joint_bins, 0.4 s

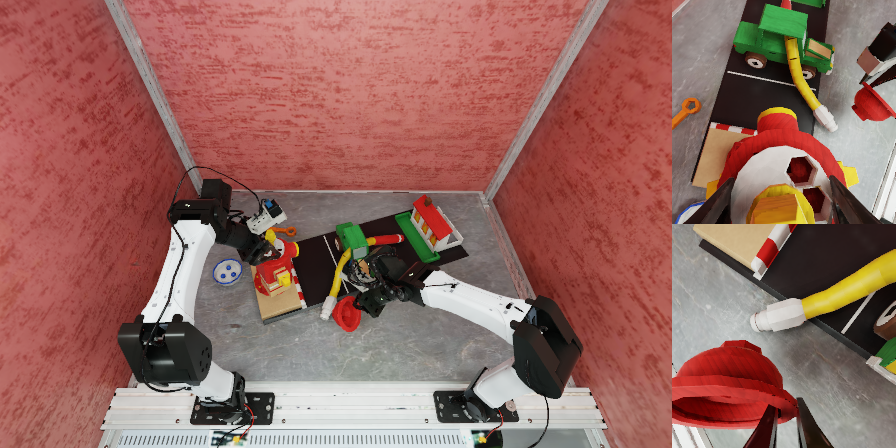R joints 44 90 61 -34 -17 -6, 234 -14 101, 12 50 -86, 82 -54 -20, 13. L joints 2 89 92 -76 35 53, 322 213 249, 25 -57 -78, -85 -51 10, 65. Camera -119 58 886, 63 -1 -78, -1 -100 1

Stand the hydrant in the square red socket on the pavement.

129 147 135 163 112 104 0 145 167 173 84 138 183 64
